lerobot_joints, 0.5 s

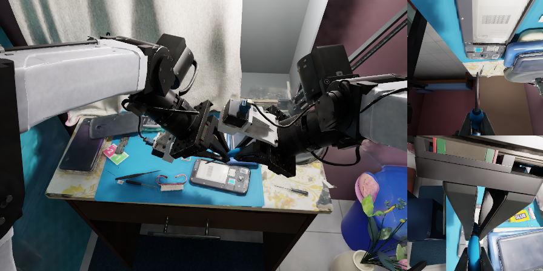R joints 13 98 65 -35 -39 -68, 340 -40 122, 14 69 -71, 99 -7 12, 12. L joints -19 115 85 -52 44 -103, 344 -10 110, -12 -69 -71, 99 -17 -1, 11. Camera 50 -4 546, 61 6 -79, 8 -100 -2
{"right_j1.pos": 13.0, "right_j2.pos": 98.3, "right_j3.pos": 65.1, "right_j4.pos": -34.6, "right_j5.pos": -39.4, "right_j6.pos": -68.0, "right_grip.pos": 13, "left_j1.pos": -18.8, "left_j2.pos": 114.7, "left_j3.pos": 85.1, "left_j4.pos": -51.8, "left_j5.pos": 44.1, "left_j6.pos": -103.0, "left_grip.pos": 12}

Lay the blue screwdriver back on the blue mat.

{"right_j1.pos": 13.1, "right_j2.pos": 98.1, "right_j3.pos": 64.8, "right_j4.pos": -33.8, "right_j5.pos": -39.3, "right_j6.pos": -68.0, "right_grip.pos": 36, "left_j1.pos": -18.8, "left_j2.pos": 114.8, "left_j3.pos": 85.1, "left_j4.pos": -52.0, "left_j5.pos": 43.9, "left_j6.pos": -103.0, "left_grip.pos": 7}
